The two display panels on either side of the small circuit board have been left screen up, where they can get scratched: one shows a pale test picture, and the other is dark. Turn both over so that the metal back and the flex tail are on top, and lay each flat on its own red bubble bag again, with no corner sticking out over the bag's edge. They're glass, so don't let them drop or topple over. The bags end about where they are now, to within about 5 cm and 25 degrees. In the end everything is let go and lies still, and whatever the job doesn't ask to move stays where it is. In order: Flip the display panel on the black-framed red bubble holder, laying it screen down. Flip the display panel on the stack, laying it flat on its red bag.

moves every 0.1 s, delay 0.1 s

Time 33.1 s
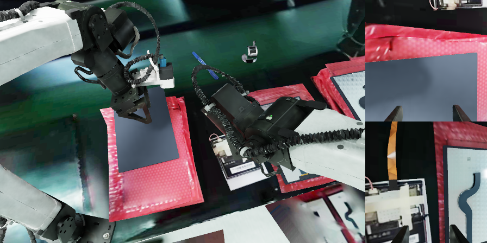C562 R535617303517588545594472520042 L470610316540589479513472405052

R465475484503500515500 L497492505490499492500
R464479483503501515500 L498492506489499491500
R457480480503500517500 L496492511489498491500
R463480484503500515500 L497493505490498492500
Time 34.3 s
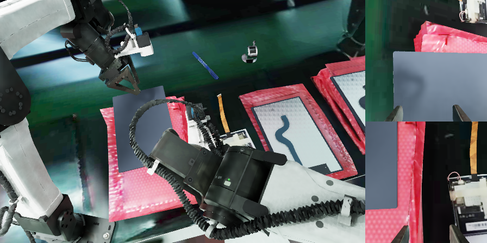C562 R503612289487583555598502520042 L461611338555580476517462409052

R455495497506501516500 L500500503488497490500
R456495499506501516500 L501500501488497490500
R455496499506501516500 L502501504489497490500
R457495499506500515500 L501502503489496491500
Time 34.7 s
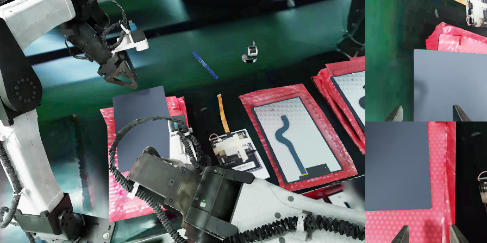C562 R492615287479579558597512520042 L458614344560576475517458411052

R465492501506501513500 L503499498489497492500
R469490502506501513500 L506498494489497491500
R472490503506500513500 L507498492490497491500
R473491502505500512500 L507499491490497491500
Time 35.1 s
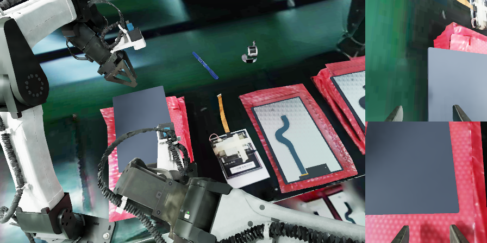C562 R484617287472574561596519520042 L457617347563573475517455413052

R477494501504500511500 L506500491490497492500
R480497500504499509500 L506501491490497492500
R482498499504499508500 L506502491489497493500
R484500499503499508500 L507502492490497493500
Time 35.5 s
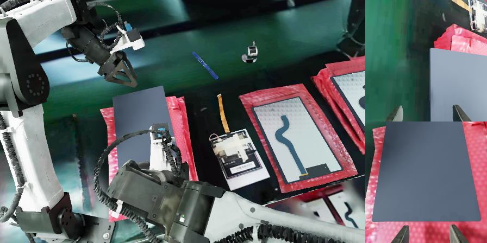C562 R479616288466569564594527521042 L457618348565571475517453413052

R485502498503499507500 L507502492490497493500
R488502498502499505500 L507500492491497493500
R491500498502499504500 L506499492491497493500
R493499497501499503500 L506498491492498494500
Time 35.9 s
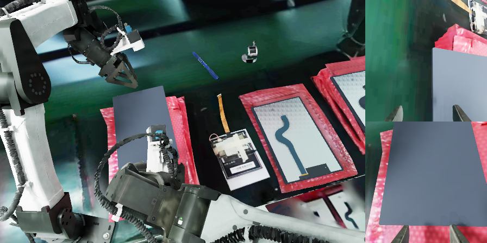C562 R476617288463566565593530521042 L457619348567570474518451415052

R495499497 L507498491492498494500
R495500497 L507498491492498495500
R495500497 L507498491492498495500
R495500497 L507498491492498495500
R495500497 L507498491492498495500
R496500497 L507498491492498495500
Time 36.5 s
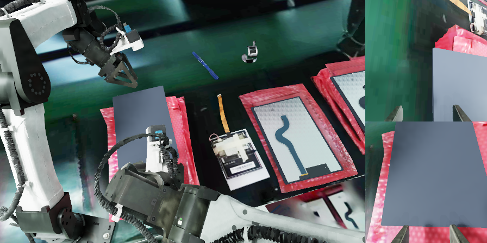C562 R476617288463566565593531521042 L457619348568569474518451415052

R496500497 L506499491492499496500
R496500498 L504500491492499497500
R497501498 L503499492494500498500
R497501498 L502497494496500499500
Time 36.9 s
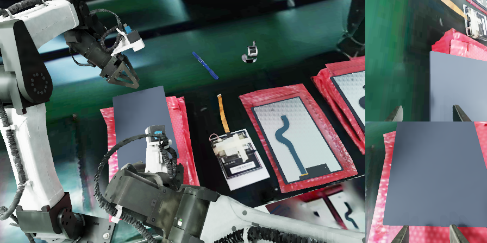C562 R475617288462565565592532522042 L458620347570566472517447417052

R497501498 L501497495
R497501498 L501497495
R497501498 L501497495
R498501498 L501497495
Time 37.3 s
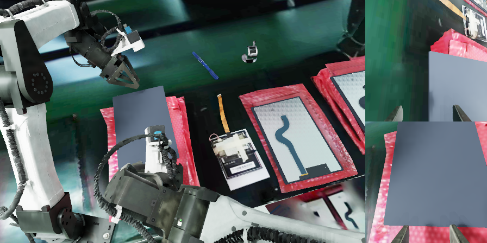C562 R475617288462565565592532522042 L458620347571565472517446418052

R498501499 L501497495
R499500499 L501497495
R499501499 L501497495
R499501498 L501497495
L501497495
L501497495
L501498496
L501498497
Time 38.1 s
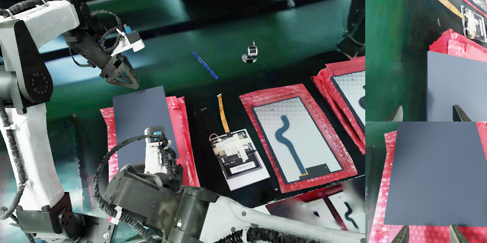C562 R475617287462565565592532522042 L458619346571565471517445418052

L501499498
hold
hold
hold
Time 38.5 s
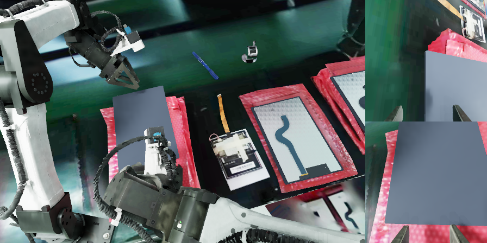C562 R474617287461565565592532522042 L458619346571564470517444419052

hold
R499504498500500500460 L502509497497500499500
R498509496500500500460 L504518495494500498500
R498516497500501500481 L504524492495500499500
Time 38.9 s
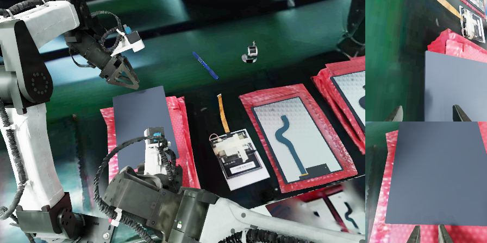C562 R474617287461565566592533523010 L458620345571564470517443419052

R498521499 L504526490496500499500
R499519501 L505517486
R498514503 L506508487505500500500
R498510502 L508499487508500500500
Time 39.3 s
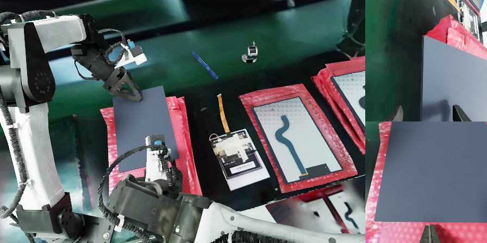C562 R474623286462564566592532522000 L459627338573558463517433427052

R500511501 L507491488511501502500
R502511500 L506487496509501502500
R502511499498499498500 L504483504507501501500
R503511499498499497500 L502473508506500501500
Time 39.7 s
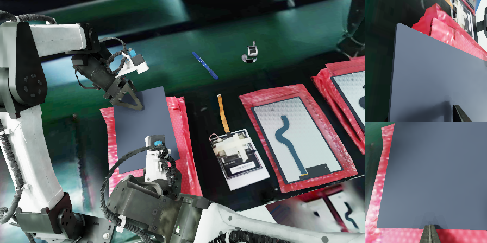C562 R473623287461562567591534522000 L460627332573557463516433428052

R503511499498499497500 L502461506504500501500
R503511499498499497500 L503449502508500502500
R503511499498499497500 L504440496511500502500
R503511499498499497500 L504445494511500502500
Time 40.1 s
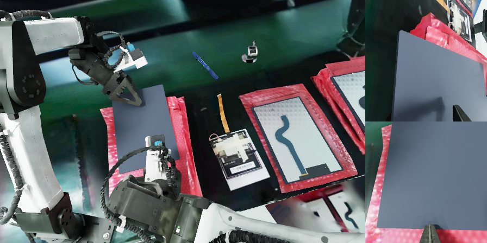C562 R473623287460562568591534522000 L460621333573558464516434426052

R503511499498499497500 L505446488511501503500
R503511499498499497500 L505451484510501504500
R503511499498499497500 L505457483509500504500
R503510499498499497500 L505456477510500505500
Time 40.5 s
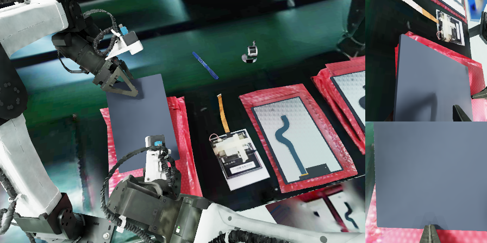C562 R473623287460562568591534522000 L462607331573562471516443420052

R503511499497499497500 L505457472509500505500
R504511499497499497500 L505461471509500506500
R504510499497499497500 L505463468509501506500
R504511499497499497500 L505465465508500507500
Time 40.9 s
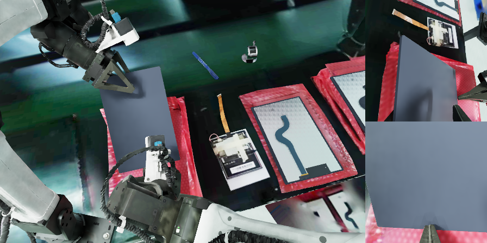C562 R473623287460562568591535522000 L464594325573565477517452414052

R504511499497499496500 L505468465508500507500
R504510499497499497500 L505470463507500506500
R504510499497499497500 L504474464505499506500
R504511499497499496500 L503479468504499506500
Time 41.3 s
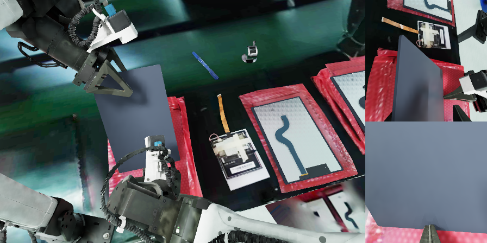C562 R473623287460562568591535522000 L467584316571568482517459410052

R504510499497499496500 L501486476503498505500
R504511500497499496500 L500490479504498505500
R504510500497499496500 L499492481506498505500
R505510500497499496500 L500491483508499506500
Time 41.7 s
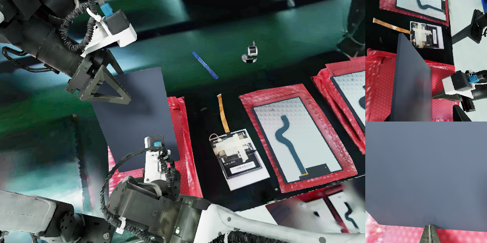C562 R473623287460562568591535522000 L468580308570569483517460410052

R504510500497499496500 L500491487509499505500
R504510500497499496500 L499492491509498504500
R504510500497499496500 L499494494509498504500
R505511500497499496500 L499494496510498504500
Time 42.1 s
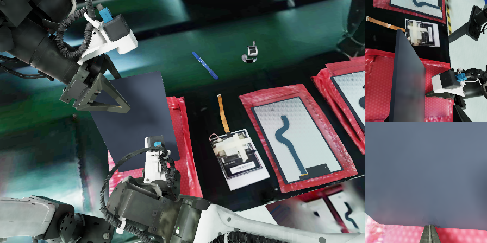C562 R473623287460562568591535523000 L469578303568571484518463409052

R505510500497499497500 L500494497511498504500
R505510500497499497500 L500494499511498503500
R505511499497499496500 L499495503511498502500
R504510499497499496500 L499496507510498502500
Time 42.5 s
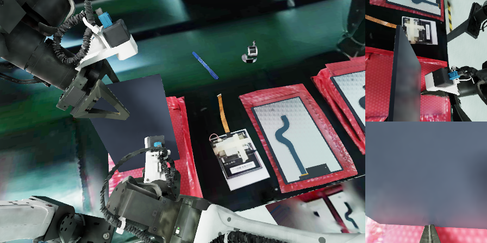C562 R473623287460562568591535523000 L469577299567573485518464408052

R505510500497499496500 L499497509510498502500
R505510500497499496500 L499497509510498501500
R505510500497499496500 L499496509510498501500
R504510499497499496500 L500496509511498501500
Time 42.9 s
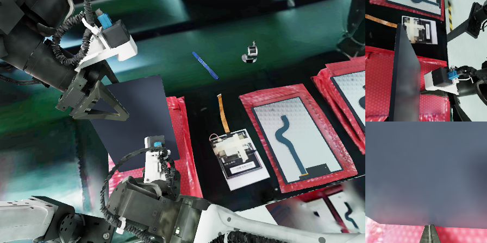C562 R473623287460562568591535523000 L469577299566573485519464409052

R505510500497499496500 L500496509511498501500
R504510499497499496500 L500496509511499501500
R504510499497499497500 L500495509511499501500
R504510498497499497500 L500495509511499501500
R504510498497499496500 L500495509511499501500
R504510498497499496500 L500495509511499501500
R504510498497499496500 L500495509511499501500
